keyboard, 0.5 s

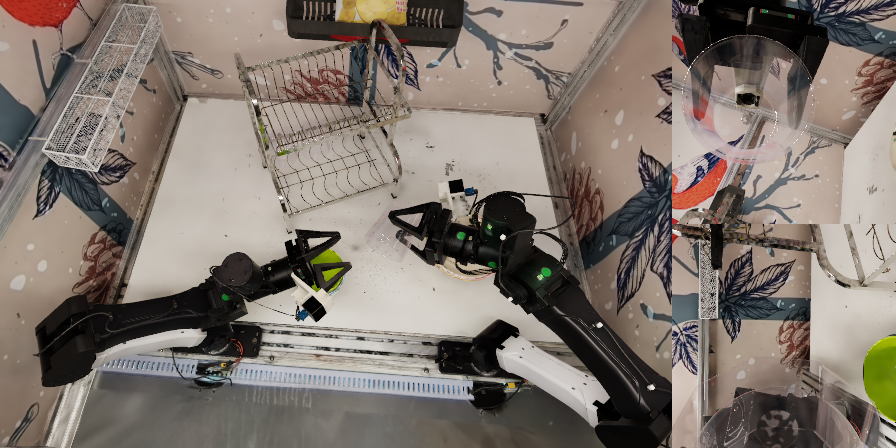R 126 646 337, -87 28 41, 30 95 -1, 73. L 16 695 306, 93 -17 32, 25 94 -22, 90. Camera 951, 1 88 47, 100 -1 0

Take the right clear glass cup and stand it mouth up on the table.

R> r3 s8 k2 j2 x41 L> d7 r2 s11 i3 q1 j1
